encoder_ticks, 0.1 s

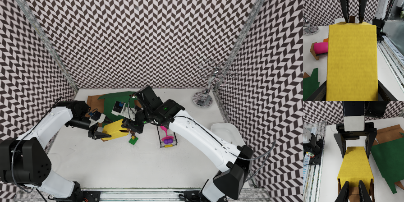R joints 46 95 97 -47 -29 -25, 250 69 284, 7 78 -63, 99 -11 -2, 17. L joints -1 95 75 -83 68 105, 262 147 214, -11 -93 -35, -99 11 0, 64. Camera -42 -53 797, 64 0 -77, 0 -100 -1
2569,3129,3151,1509,1718,1758,17,2038,3133,2899,1103,2823,3248,64

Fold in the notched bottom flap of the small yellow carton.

2559,3098,3067,1575,1715,1754,17,2038,3134,2899,1103,2823,3248,58
